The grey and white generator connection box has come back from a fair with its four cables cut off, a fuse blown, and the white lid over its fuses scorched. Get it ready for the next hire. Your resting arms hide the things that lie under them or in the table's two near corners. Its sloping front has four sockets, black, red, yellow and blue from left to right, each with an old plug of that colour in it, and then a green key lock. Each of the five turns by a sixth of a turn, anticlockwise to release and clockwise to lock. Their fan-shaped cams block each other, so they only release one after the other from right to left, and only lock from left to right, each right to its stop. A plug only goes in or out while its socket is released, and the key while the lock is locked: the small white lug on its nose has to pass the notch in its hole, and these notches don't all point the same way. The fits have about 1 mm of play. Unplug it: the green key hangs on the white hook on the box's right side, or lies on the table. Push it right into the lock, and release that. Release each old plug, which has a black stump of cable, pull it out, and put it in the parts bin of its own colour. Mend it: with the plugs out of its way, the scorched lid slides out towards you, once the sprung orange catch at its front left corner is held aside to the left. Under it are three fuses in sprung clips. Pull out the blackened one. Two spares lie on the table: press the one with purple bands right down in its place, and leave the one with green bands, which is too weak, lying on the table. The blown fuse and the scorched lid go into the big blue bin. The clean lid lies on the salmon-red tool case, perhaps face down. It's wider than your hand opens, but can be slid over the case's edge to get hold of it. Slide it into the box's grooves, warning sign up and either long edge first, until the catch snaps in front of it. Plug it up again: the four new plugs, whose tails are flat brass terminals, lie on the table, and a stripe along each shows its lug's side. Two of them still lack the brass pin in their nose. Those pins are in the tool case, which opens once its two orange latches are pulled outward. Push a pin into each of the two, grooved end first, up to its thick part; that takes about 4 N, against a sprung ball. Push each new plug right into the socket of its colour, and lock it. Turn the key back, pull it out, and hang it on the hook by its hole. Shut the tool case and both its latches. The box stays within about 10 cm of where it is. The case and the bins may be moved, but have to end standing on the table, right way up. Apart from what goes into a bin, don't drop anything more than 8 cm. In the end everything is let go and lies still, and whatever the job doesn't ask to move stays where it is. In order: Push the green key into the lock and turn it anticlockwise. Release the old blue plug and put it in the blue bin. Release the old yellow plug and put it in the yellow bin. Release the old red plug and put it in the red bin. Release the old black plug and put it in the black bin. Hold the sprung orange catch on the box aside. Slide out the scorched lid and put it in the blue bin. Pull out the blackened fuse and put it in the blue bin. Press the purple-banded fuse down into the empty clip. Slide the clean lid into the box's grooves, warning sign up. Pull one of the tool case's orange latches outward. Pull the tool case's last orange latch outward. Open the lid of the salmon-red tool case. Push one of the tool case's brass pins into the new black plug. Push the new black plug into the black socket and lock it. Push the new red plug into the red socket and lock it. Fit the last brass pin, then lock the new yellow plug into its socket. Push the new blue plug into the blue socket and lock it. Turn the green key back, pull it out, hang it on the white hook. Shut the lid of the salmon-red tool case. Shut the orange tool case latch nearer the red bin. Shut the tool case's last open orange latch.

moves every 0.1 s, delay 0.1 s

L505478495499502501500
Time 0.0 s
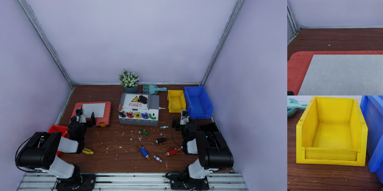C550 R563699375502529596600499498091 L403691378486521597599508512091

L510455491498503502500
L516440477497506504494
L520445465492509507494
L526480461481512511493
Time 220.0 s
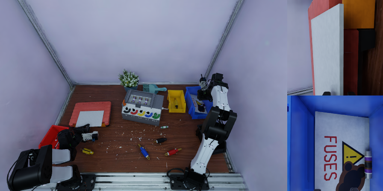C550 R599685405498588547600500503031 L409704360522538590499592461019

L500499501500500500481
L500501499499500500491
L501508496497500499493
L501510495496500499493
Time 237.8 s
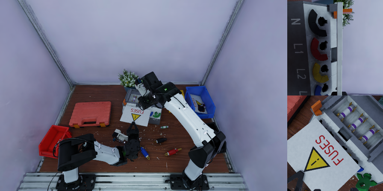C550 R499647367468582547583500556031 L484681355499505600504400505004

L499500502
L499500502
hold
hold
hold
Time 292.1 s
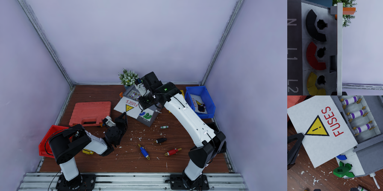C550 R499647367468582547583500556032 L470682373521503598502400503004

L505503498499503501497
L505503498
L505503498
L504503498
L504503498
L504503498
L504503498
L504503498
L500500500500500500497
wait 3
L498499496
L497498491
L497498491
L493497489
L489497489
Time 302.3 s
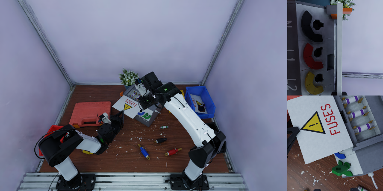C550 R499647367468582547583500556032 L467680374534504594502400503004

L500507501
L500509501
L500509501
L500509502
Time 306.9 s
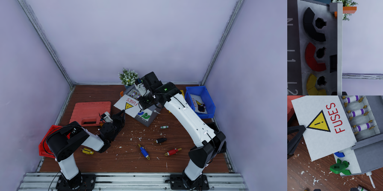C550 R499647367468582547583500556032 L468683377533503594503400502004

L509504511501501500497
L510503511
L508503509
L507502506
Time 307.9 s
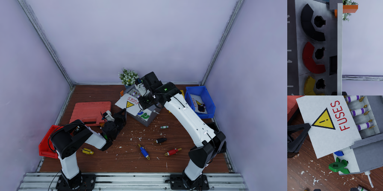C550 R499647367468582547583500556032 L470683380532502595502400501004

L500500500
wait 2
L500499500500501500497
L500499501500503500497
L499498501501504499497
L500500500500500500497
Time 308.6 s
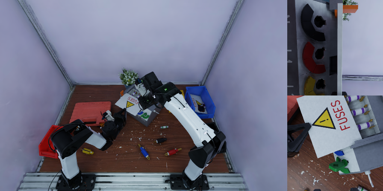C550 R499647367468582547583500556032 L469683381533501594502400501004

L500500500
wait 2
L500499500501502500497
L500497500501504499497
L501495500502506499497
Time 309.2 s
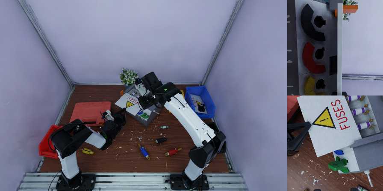C550 R499647367468582547583500556032 L469683381534501594502400501004

L501494499502508498497
L502493498503509498497
L503491497503510498497
L505491496503508498497
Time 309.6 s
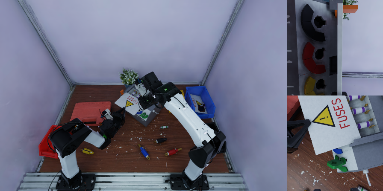C550 R499647367468582547583500556032 L468683382537501593502400501004

L506491495503507498497
L507491494503506498497
L507491494503506498497
L507491494503505498497
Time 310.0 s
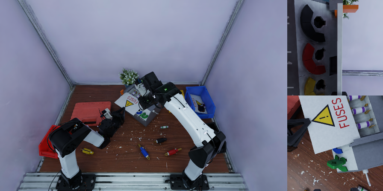C550 R499647367468582547583500556032 L468683383539501592502400500004

L507491494503505498497
L507491494503505498497
L507491495503505498497
L507491495503504498497
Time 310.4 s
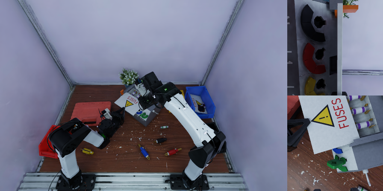C550 R499647367468582547583500556032 L467683382540501592502400500004

L507491496503504498497
L507491496503504498497
L507492497502503498497
L507492497502503498497
L506492497502503498497
L505492499502503498497
L504492499502502498497
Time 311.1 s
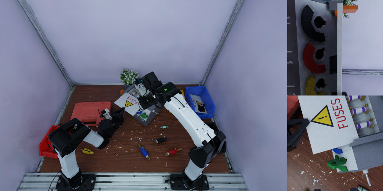C550 R499647367468582547583500556032 L467683382540501592502400500004

L504492499502502498497
L504493499502502498497
L504493499502502498497
L504493499502502498497
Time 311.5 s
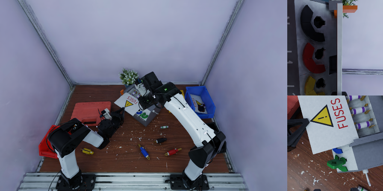C550 R499647367468582547583500556032 L467683382540501592502400500004

L504493499502502498497
L504493499502502498497
L504494499502502498497
L504494499502502498497
L504494499502502498497
L503495501502502499497
L503496502501503499497
L503497503501503499497
L503498503
L502499504500502500497
L503500505
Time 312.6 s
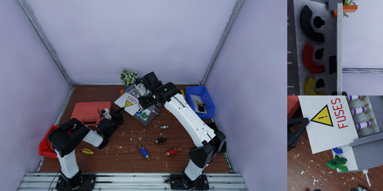C550 R499647367468582547583500556032 L467683382541501591502400500004

L504500506
L506500508
L507500509
L508500511
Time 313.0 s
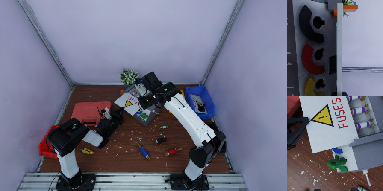C550 R499647367468582547583500556032 L467683383542501591502400500004

L509501511
L509501512
L509502512
L509501512
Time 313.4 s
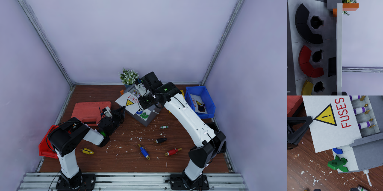C550 R499647367468582547583500556032 L468682384543501590502400501004

L509502512
L509502512
L507502510
L506502508
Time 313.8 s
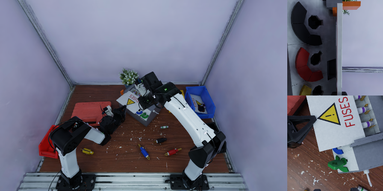C550 R499647367468582547583500556032 L470682386543501590502400501004

L505501506
L504501506
L504501506
L504502506
L504502505
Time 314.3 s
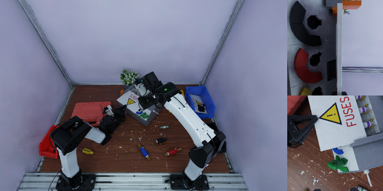C550 R499647367468582547583500556032 L471682387543501590502400501004

L502501502
hold
hold
hold
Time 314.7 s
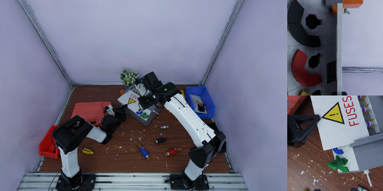C550 R499647367468582547583500556032 L472683388543501590502400500004

L501502502
L502503504
L504503506
L505504506499499499497
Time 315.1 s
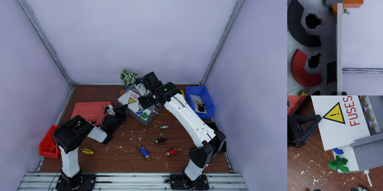C550 R499647367468582547583500556032 L472683389543500590501400500004

L505504507
L505503507
L504503506
L504502507
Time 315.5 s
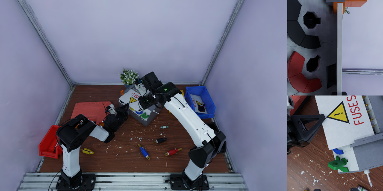C550 R499647367468582547583500556032 L474683391542499591500400499004

L504502508
L504502507
L504502507
L504502508
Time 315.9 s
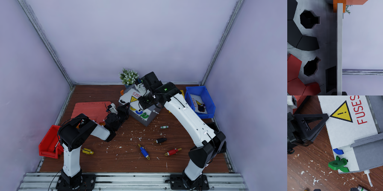C550 R499647367468582547583500556032 L475683392542499591500400499004

L504502508
L504502508
L504502508
L504502507
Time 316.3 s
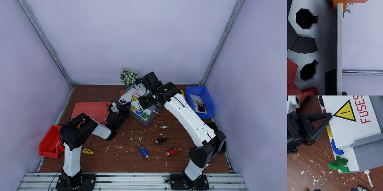C550 R499647367468582547583500556032 L477683394542499591500400499004

L504502508
L505501508
L504501508
L504501508
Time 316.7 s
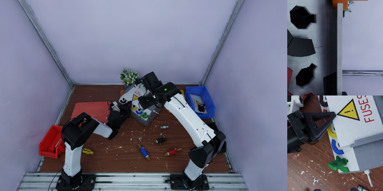C550 R499647367468582547583500556032 L479683396542499591500400499004

L504501508
L504501508
L504501507
L503501507
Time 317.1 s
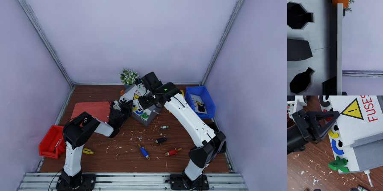C550 R499647367468582547583500556032 L480683398542499591500400499004

L503501507
L504501508
L504501508
L504501508
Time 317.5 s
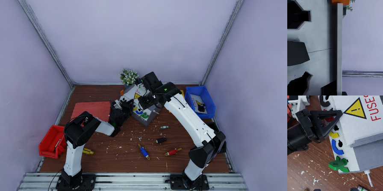C550 R499647367468582547583500556032 L481683400542500591501400499004

L502501505
L501501504
L500501502
L500501502
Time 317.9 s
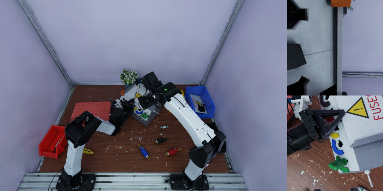C550 R499647367468582547583500556032 L482683401542500591501400499004

L499501502
L499501502
L499501502
L499501501
hold
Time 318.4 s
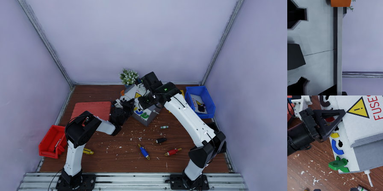C550 R499647367468582547583500556032 L482683401542500591501400499004

L501501499499498500497
L503502496499496500497
L504502493499493500497
L505503491499491500497
L506503490499491500497
L506503489499491500497
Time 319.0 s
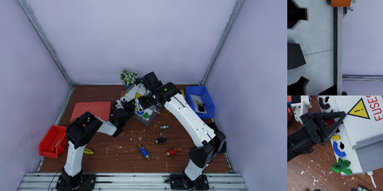C550 R499647367468582547583500556032 L484683400537500593501400500004

L504503492500493500497
L504503492500493500497
L504503492500494500497
L504503492500494500497
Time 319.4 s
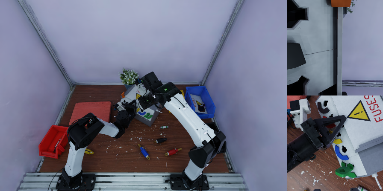C550 R499647367468582547583500556032 L485683398531500595501400500004

L505503492500494500497
L505503491500493500497
L504503491500494500497
L503503493500496500497
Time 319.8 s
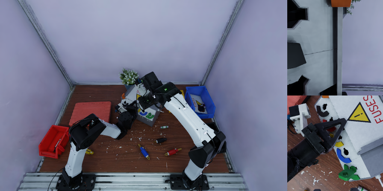C550 R499647367468582547583500556032 L486683396525500597501400500004

L501503495
L501503496
L501503496
L501503496
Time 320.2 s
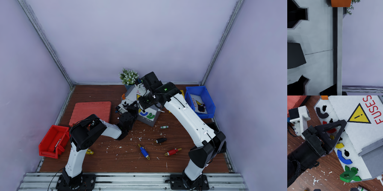C550 R499647367468582547583500556032 L487683395524500597501400500004

L500503496
L500502497
L500503498
L499502498
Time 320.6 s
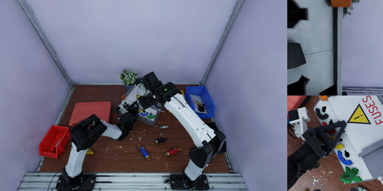C550 R499647367468582547583500556032 L487683395523500597501400500004

L499502498
L500502498
L500502496500497500497
L500502493500493500497
L499502491499490500497
L499502491499488500497
